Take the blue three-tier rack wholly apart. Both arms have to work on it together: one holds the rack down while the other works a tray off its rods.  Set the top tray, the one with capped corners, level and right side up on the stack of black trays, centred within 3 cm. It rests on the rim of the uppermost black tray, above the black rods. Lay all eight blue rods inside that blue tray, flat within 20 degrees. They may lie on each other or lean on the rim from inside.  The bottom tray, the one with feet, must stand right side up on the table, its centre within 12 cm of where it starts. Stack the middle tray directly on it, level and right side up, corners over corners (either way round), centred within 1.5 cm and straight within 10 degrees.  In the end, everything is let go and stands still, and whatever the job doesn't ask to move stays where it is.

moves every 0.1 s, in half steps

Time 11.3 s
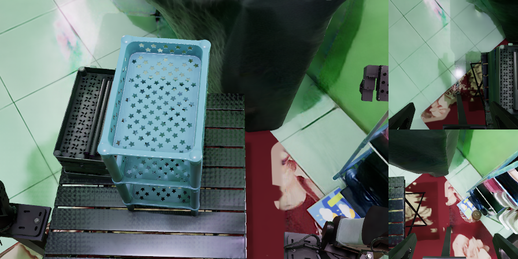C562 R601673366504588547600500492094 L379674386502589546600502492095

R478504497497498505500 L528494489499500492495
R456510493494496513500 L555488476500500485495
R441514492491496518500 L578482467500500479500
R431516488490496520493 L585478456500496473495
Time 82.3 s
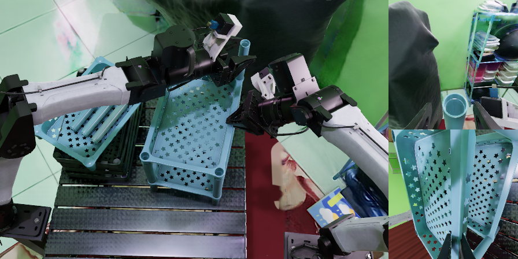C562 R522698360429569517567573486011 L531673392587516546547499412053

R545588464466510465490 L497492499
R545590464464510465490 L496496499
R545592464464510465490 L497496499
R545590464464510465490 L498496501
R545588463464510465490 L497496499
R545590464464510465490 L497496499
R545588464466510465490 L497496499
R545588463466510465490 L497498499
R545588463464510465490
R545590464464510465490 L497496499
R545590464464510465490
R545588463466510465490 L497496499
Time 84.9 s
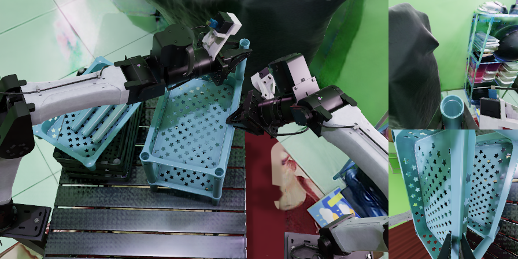C562 R522698360429569517567573486011 L531672391587516546547500412020

R545588464464510465490 L503502501500500500481
R545590464464510465490 L500454500506500487490
R545588464464510465490 L495406497514500477490
R545588463466510467490 L490364495519500467490
R545588464466510465490 L482326491522500457490
R545588464464510465490 L483328493524500457490
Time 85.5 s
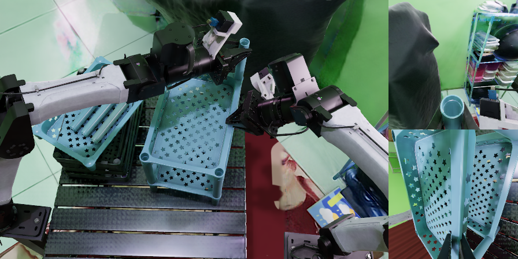C562 R522698360429569517567573487011 L531672391587517546547500412020

R546592466464510465490 L485332492523500455490
R547590464464510465490 L482356491521500462490
R547588464466510465490 L480398490514500472490
R547588464464510465490 L486428494510500480490
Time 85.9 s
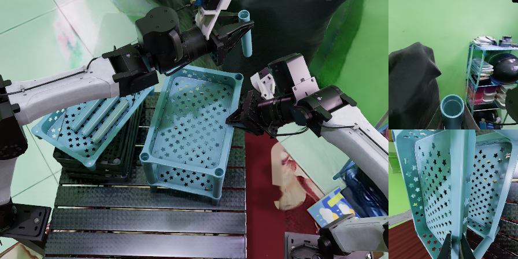C562 R522698360429569517567573486011 L529649390588495546546499411020

R547590464464510465490 L490444495510500484490
R545590464464510465490 L488448495508500485490
R547588464464510465490 L461470498497498499490
R547588464464510465490 L434492498487496511490
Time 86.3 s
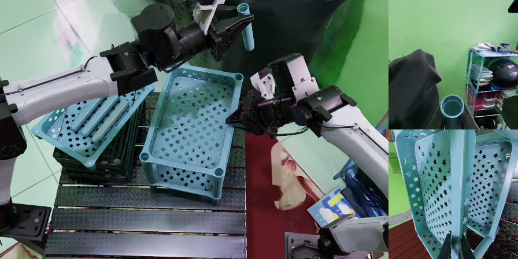C562 R522698360429569517567573486011 L527644389588491546546499411020

R547588464466510465490 L429504500484494516490
R545588464464510465490 L420522507478492522490
R547590464464510465490 L419550517472490530490
R547590464464510465490 L434576523471492533490
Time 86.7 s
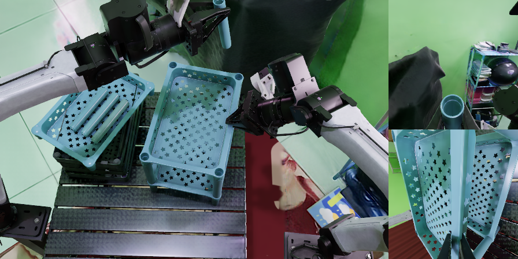C562 R522698360429569517567573486011 L515639388587499549549496413020

R547588464466510465490 L433592521466492538490
R545588464464510465490 L430598518464492539490
R545590464464510465490 L437590514467492536490
R547590464464510465490 L432590509467492536490
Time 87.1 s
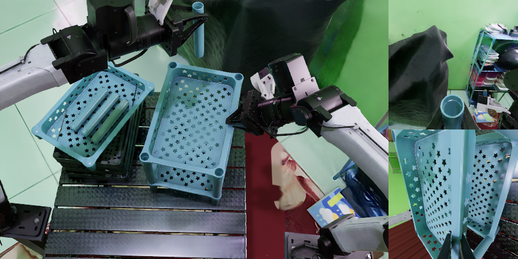C562 R522698360429569517567573486011 L505646390583518552554493416020

R547588464466510465490 L428592506465492536490
R547588464466510465490 L437588506468494531490
R545590464464510465490 L432594505467494534490
R545590464464510465490 L430598504465494534490
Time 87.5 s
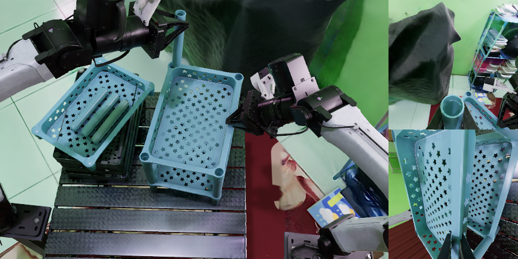C562 R522698360429569517567573486011 L496653391578535552559490420020

R547590464464510465490 L438592503468494531490
R547588464466510465490 L433592500466494532490
R547588464464510465490 L430594499465494534490
R545590464464510465490 L436584497468494531490
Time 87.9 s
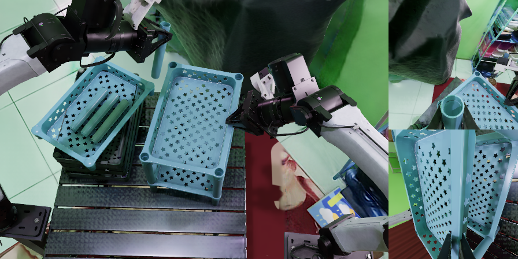C562 R522698360429569517567573486011 L487663392569553549563488423020

R545590464464510465490 L430582497468494531490
R547588464464510465490 L427578496467492529490
R547588464464510465490 L434566498471494526490
R547588464466510465490 L430566497469492529490
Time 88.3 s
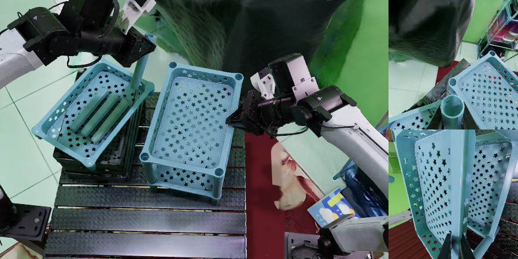C562 R522698360429569517567573486011 L478672392560566545567488427020

R547588464464510465490 L429570495467494529490
R547590464464510465490 L438568497471494526490
R545590464464510465490 L434582498468494531490
R547588464464510465490 L432592497465494534490
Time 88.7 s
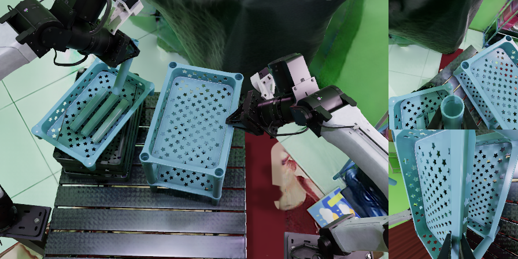C562 R522698360429569517567573486011 L467677392550577539572488432020

R547588464464510465490 L438586497466496532490
R547588464466510465490 L434592498465496534490
R547588464466510465490 L429592495463496535490
R545590464464510465490 L437582495466496532490
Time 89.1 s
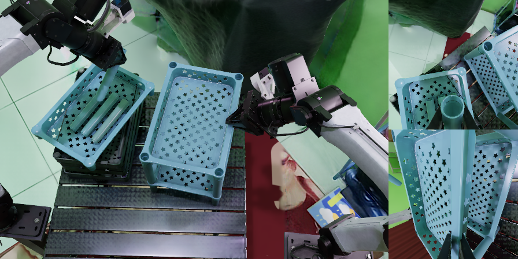C562 R522698360429569517567573486011 L458686393537588530576489436020

R546590466464510465490 L432586492464494532490
R545590464464510465490 L428588492462494533490
R547588464466510465490 L434580492466494532490
R547588464466510465490 L426584492462494533490
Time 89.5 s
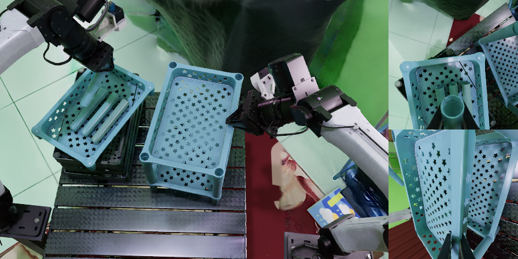C562 R522698360429569517567573486011 L450694393526595520580491440020

R547588464464510465490 L423584489463494535490
R545590464464510465490 L429576489466494532490
R545590464464510465490 L429582487465494534490
R545588464464510465490 L434584485463494535490
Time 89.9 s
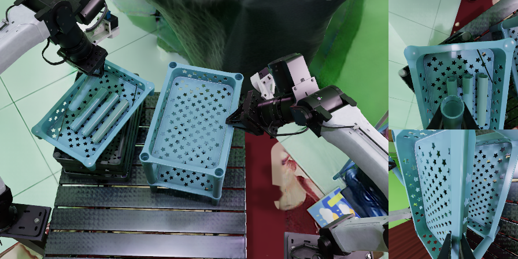C562 R522698360429569517567573486011 L443701394516598511582493444020

R547588464464510465490 L436584485463494535490
R547588464466510465490 L447582485465494530490
R547588464466510465490 L461570483471494526490
R547588464464510465490 L469562483476496522490
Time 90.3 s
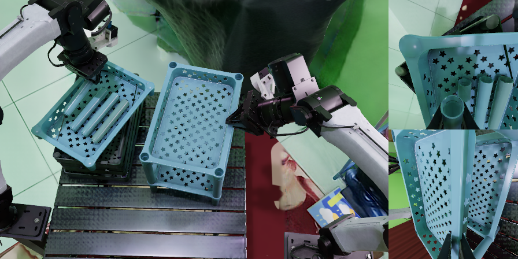C562 R522698360429569517567573486011 L438710395504600501584497446020

R545590464464510465490 L473558481477496520490
R545590464464510465490 L475554481476496518490
R547588464464510465490 L474554479478494517490
R547588464464510465490 L474554479476494518490
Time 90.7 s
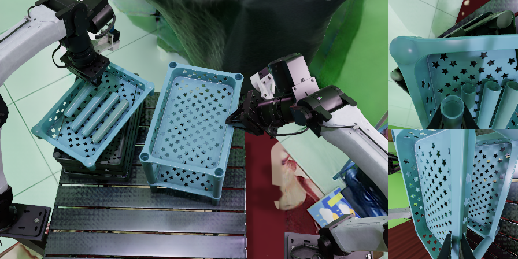C562 R522698360429569517567573486011 L438714395501600499584498446020

R547588464464510465490 L474552477478494517490
R545588464464510465490 L474554477476494518490
R545588464464510465490 L476550476478494517490
R547588464466510465490 L476544476480494517490
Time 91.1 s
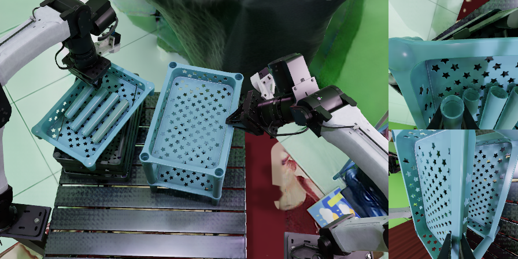C562 R522698360429569517567573486011 L437716395499600496585499448020

R547588464466510465490 L476538476481496514490
R547588464466510465490 L476536476481496514490
R545590464464510465490 L476536476481496514490
R546590466464510465490 L478536476481496514490
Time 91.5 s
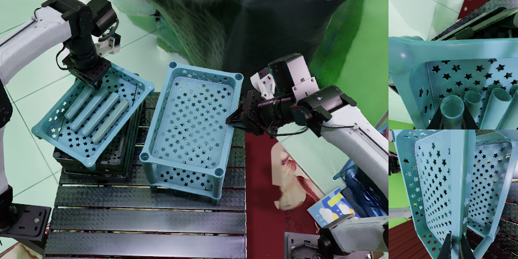C562 R522698360429569517567573486011 L437718395497600495586500448020

R547590464464510465490 L478532476483496512490
R547588464466510465490 L484520482488498508490
R547588464466510465490 L488504489493498504490
R545590464464510465490 L492500494
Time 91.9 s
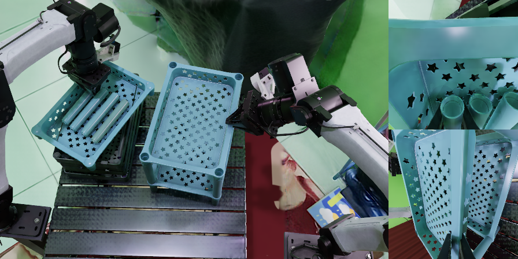C562 R522698360429569517567573486011 L435721392493599489586500449020

R546590466464510465490 L494500496
R545590464464510465490
R547588464466510465490
R547588464466510465490
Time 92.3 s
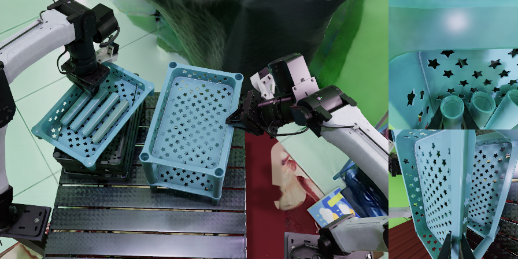C562 R522698360429569517567573486011 L434721392492599488586500449020

R547588464464510465490
R545590464464510465490
R545590464464510465490
R547588464464510465490
R547588464464510465490
R547588464466510465490
R547588464466510465490
R547590464464510465490
R545590464464510465490
R545590464464510465490
R547590464464510465490
R547588464464510465490
R534562476473508475490 L501498504502500499514
R523538486482508485490 L501496504502500499510
R513516494491506490490 L505454503514500491508
R504496501497504497490 L509412501528500483500
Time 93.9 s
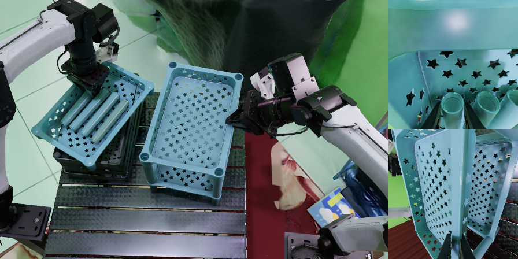C562 R522698360429569517567573486011 L434721392493599488586500449030

R504496501497504497540 L532396488529494472500
R504498499494504496540 L552390473530486463500
R501494502495504497540 L552416471521486466500
R494484506499502503526 L569442459512486467508
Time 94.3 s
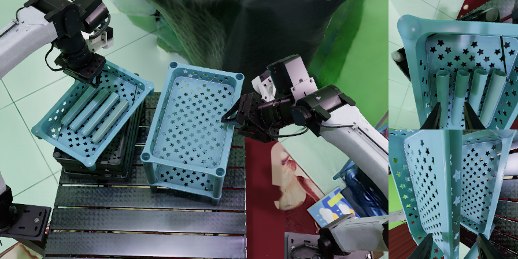C562 R524701359433572515570569484061 L439707390506600501589495455031

R490476509501502504519 L575460453505484465508
R488472510502502506507 L569468455506484467505
R487468511504502505500 L575456453509482462506
R485464513504504507500 L580444455512480458505
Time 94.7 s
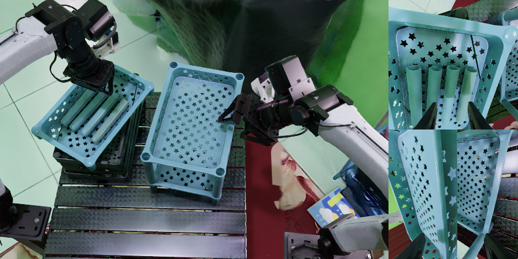C562 R523702359434573514571568483073 L448706383518598503591485462041

R486462515505504509500 L574446462511482461500
R486462515505504509500 L579446458512482458505
R485460518505504509500 L581448457511480456505
R485460518505504509500 L573452460511482461500
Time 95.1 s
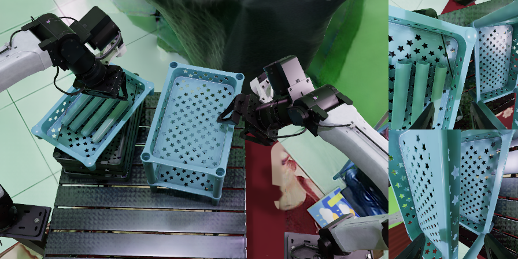C562 R523701359434573514572568484073 L458702377531595508591472470046

R507460510503504510500 L578444462511482456505
R533462504502504508500 L583440463511480455505
R538462500502504508500 L573446466510482459500
R548458493505502509500 L578442462511482456505
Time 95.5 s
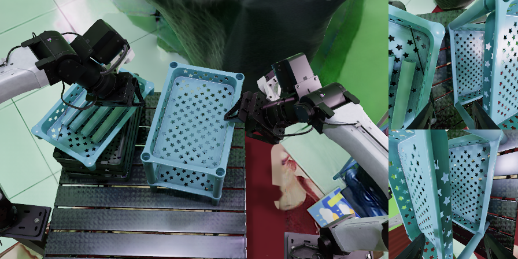C562 R528700359435574516572567482073 L468698370544589513589459477052

R551460484504498511500 L581442464513478454505
R544466482504498511500 L571446467511480456500
R546478481501498510500 L550448484512486465500
R545486477501496508500 L528452502510490474500
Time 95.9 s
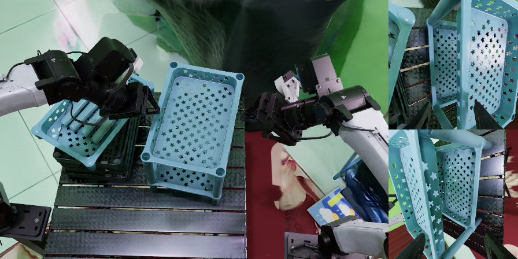C562 R537699358434573517571568482073 L477696364554582518584448483055

R528512483501494508500 L515458508511492482500
R511534488501494510500 L509462503510496486500
R488554495501494510492 L506466500510498486500
R476554510506494513492 L506466500511500488500
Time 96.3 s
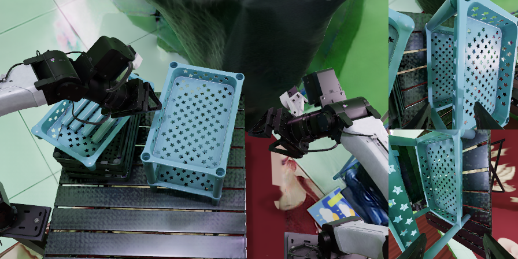C562 R541708354435575513573566480071 L478695366555581520583447485055

R473522521512496513495 L504470499509502489500
R465516528513498515494 L505478496506502492500
R462514531513498515495 L505492496
R463522529511500513500 L503502497
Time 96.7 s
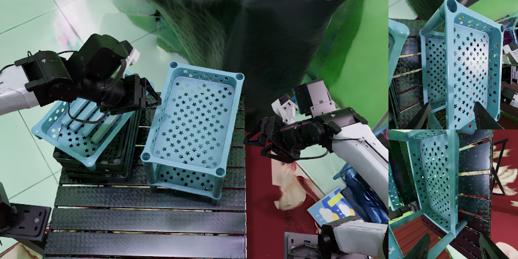C562 R538719354434574512573567484062 L478690366560576523580442483055

R471508526508502512500 L501506497
R474498529508504512495 L499506498
R474494531508504512495 L499506498
R475500527505504509500 L499506498
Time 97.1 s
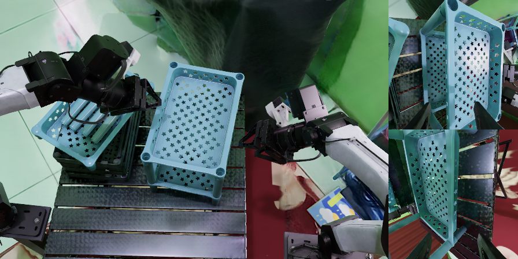C562 R535723355433573512572568486057 L478691366560577523580443483055

R478502522503504510500
R480498521505506509500
R482496523505506509500
R482496523504506507500
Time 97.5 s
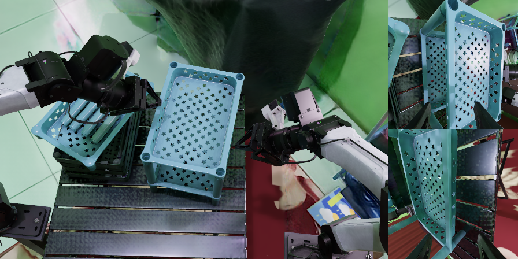C562 R534726355433573512572568486057 L478691366560577523580443483055

R482496523504506507500
R484492522502506508500
R487488519502506508500
R488484521502504508500
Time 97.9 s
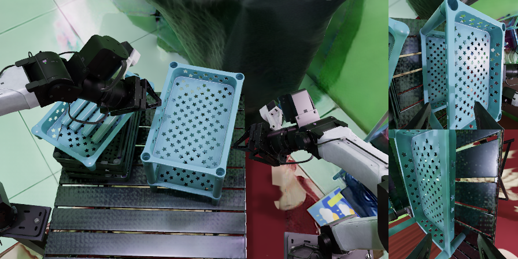C562 R533728356433573512572568486057 L478691366560577523580443483055

R489482518502504508500
R490482516502504508500
R490480516502504508500
R490480516502504508500
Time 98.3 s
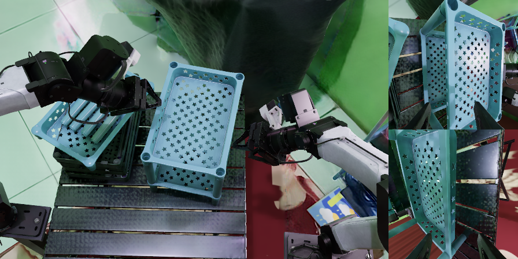C562 R533728357433573513571569485057 L478691366560577523580443483055

R492482513502502508500
R493484511504502505500
R494486508
R496490506
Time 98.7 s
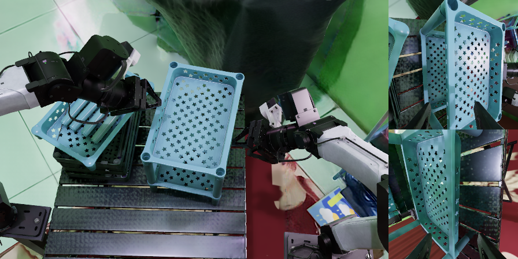C562 R532726358432572514570570485057 L478691366560577523580443483055

R497492503
R498496501
hold
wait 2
R488512502 L513516500
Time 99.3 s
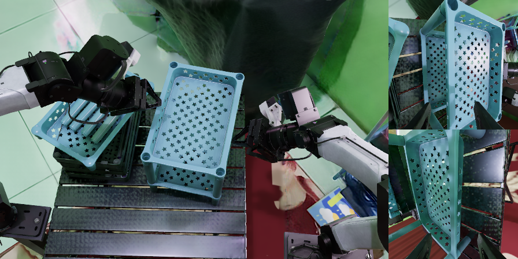C562 R532726358431571515569570485057 L478691366560577523580443483055

R478524505500498500500 L521530500
R478526505 L521530502
R483534505 L523528507
R485532505 L523518514503494497500
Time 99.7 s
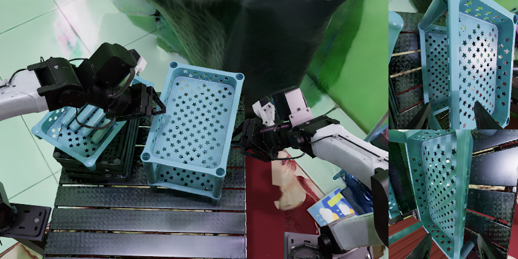C562 R527727359430570514568572487057 L481696365559578521581444482055

R485534505 L523514514503494495500
R490538503 L521514512503494497500
R496536501498504494500 L516510512501494497500
R499536498498504494487 L514508512501494497489
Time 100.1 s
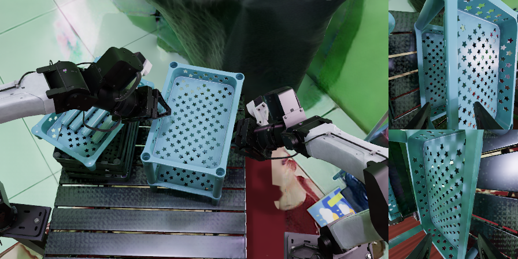C562 R524729360429569514568573488054 L483699365559578521581444482053

R499536498496504495487 L514508512501494497489
R499540496496504493493 L515510514501496497494
R501540496496504493500 L514512512
R504536494496504493500 L510508512
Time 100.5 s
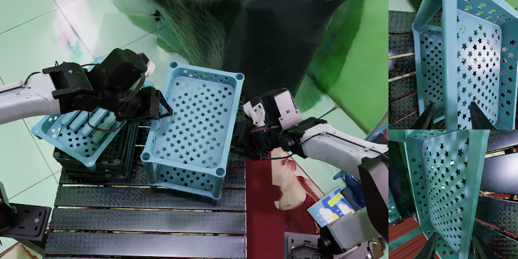C562 R522730361428568514567573488045 L485701366559578521581444482045

R509530495496504493500 L507502508
R511528494496504493500 L505498509
R510528493496502493500 L504498507
R510528493496502493500 L504498507
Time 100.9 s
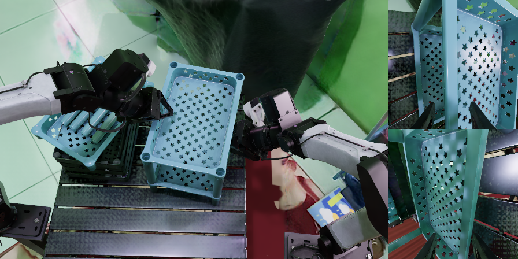C562 R522731361429569514567573487045 L485701366559578522581444482045

R510526493496502493500 L502498508
R507516496498502494500 L502500508
R504506499 L502500506
L499500504
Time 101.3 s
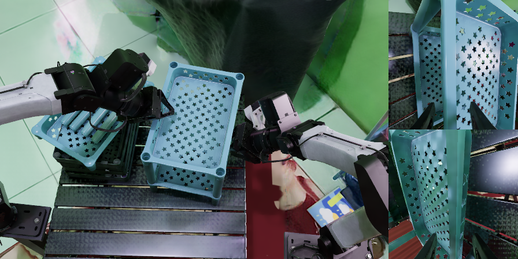C562 R523734360431571514569571486045 L486701367559577522580443483045

hold
hold
hold
hold
R497500499500500500460 L501500502500500500460
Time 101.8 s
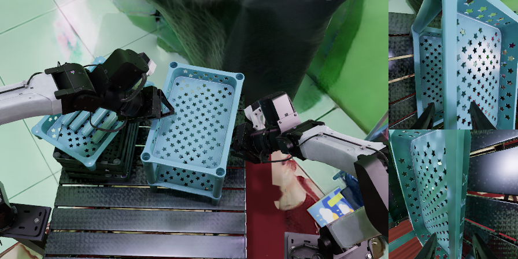C562 R524734360431571514570570486034 L486701367559577523581443483034

R497502499500500500460 L501502502500500500460
R498502501500500500478 L503502501500500500477
R500504500500500500490 L506500498499500498487
R500504500500500500490 L505500496499500498489
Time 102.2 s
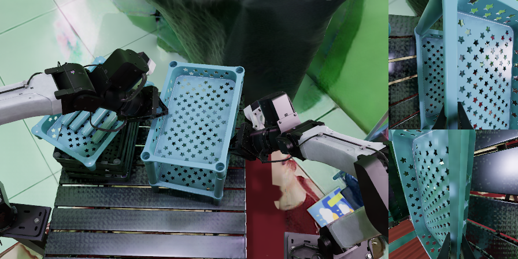C562 R523734360430570514569571486011 L485701367559577524581444483012

R500504500499500498490 L503502497497500499489
R512522490493502492490 L503502497497500499489
R520540479485504486490 L503502497
R528554470481504481490 L503490497
R536566461476504478490 L503478497
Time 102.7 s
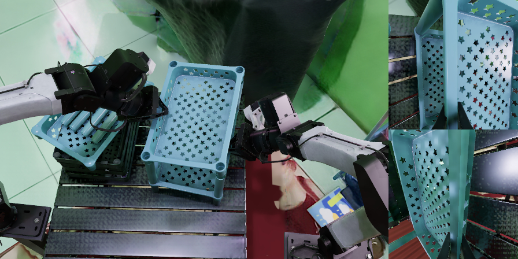C562 R523734360430570514569571486011 L485701367559577524581444483012

R542572455472506473490 L501460497
R545574450470506472490 L501448497
R549578449469506470490 L504442499
R549576449469506470490 L504438499503502495490
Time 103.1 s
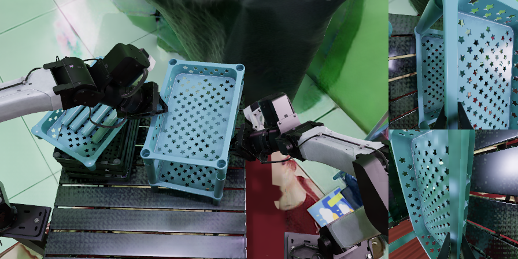C562 R523735360430570514569571486011 L486697367558578523582444485012

R547576449469506470490 L502446499503502495490
R547576449469506470490 L499458496
R547576449469506470490 L497464497
R547576449469506470490 L497462497
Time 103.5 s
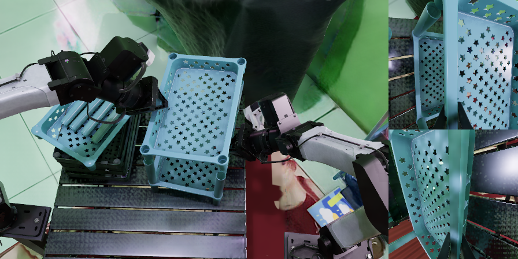C562 R523735360430570514569571486011 L486693367558578523581444485012

R547576449469506470490 L499460498
R549576449469506470490 L499462498
R547576449469506470490 L499468498
R547576449469506470490 L499476498
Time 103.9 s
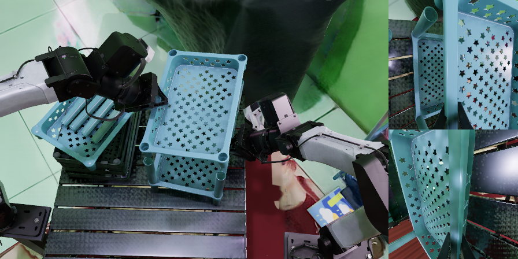C562 R523735360430570514569571486011 L486690367558578524581444485012

R549576449469506470490 L499480498
R547576449469506470490 L499478498
R549576449469506470490 L500478500
R547576449469506470490 L502476499
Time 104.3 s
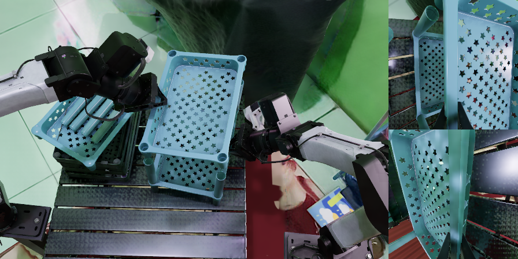C562 R523735360430570514569571486011 L485690367558578523582444485012

R547576449469506470490 L502478499
R547576449469506470490 L500486500
R549576449469506470490 L497494499
R547576449469506470490
